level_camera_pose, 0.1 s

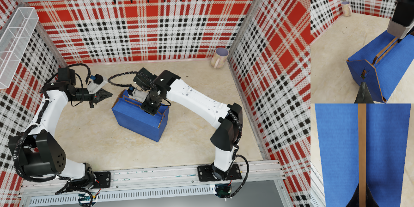R -33 669 372, -26 96 11, 42 0 91, 5. L -208 635 428, 82 48 31, 35 -1 -93, 0. Camera 874, 0 86 52, 100 0 0
R492667343474596511542500591005 L448659357582548531535499407000

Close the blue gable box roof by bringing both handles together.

R492667343474596511542500591000 L445658357583547530535499406000
